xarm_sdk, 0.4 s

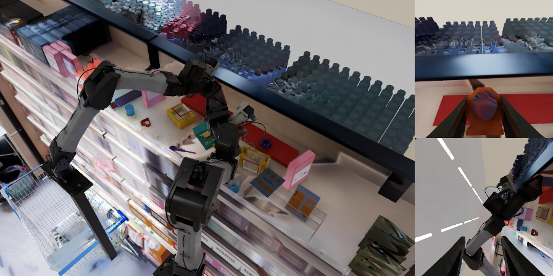R 398 -49 317, 50 84 20, 21 10 -97, 62. L 614 110 166, 87 -2 -49, -2 -100 0, 52. Camera -190 -532 1023, 50 42 -75, 64 -77 0
right.set_servo_cartesian([398.5, -49.1, 317.4, -78.5, -7.2, -32.1])
right.set_gripper_position(568)
left.set_servo_cartesian([613.7, 109.5, 165.7, 179.9, -60.6, -1.0])
left.set_gripper_position(479)

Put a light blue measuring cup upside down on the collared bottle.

right.set_servo_cartesian([395.7, -50.8, 319.7, -78.8, -9.3, -32.0])
right.set_gripper_position(571)
left.set_servo_cartesian([609.3, 109.9, 167.0, 179.7, -60.6, -0.9])
left.set_gripper_position(593)
